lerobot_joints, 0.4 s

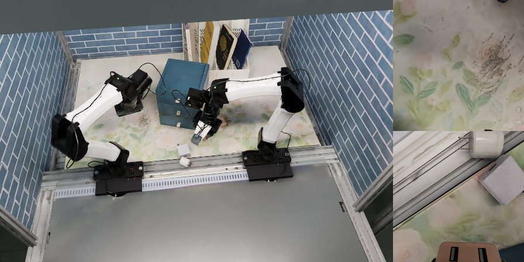R joints 74 79 61 -60 -3 -74, 67 -45 129, -1 20 -98, 54 83 16, 41. L joints -42 57 56 -75 -26 -54, 180 247 188, 45 19 -87, 29 -95 -6, 41. Camera -696 67 1150, 61 -7 -79, -11 -99 0
{"right_j1.pos": 73.7, "right_j2.pos": 79.4, "right_j3.pos": 60.7, "right_j4.pos": -60.0, "right_j5.pos": -2.9, "right_j6.pos": -73.9, "right_grip.pos": 43, "left_j1.pos": -41.8, "left_j2.pos": 56.6, "left_j3.pos": 55.8, "left_j4.pos": -75.2, "left_j5.pos": -26.1, "left_j6.pos": -54.4, "left_grip.pos": 44}

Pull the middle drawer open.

{"right_j1.pos": 75.9, "right_j2.pos": 54.3, "right_j3.pos": 47.2, "right_j4.pos": -62.7, "right_j5.pos": -1.2, "right_j6.pos": -78.0, "right_grip.pos": 31, "left_j1.pos": -77.5, "left_j2.pos": 57.9, "left_j3.pos": 39.3, "left_j4.pos": -46.0, "left_j5.pos": -47.1, "left_j6.pos": -61.0, "left_grip.pos": 39}
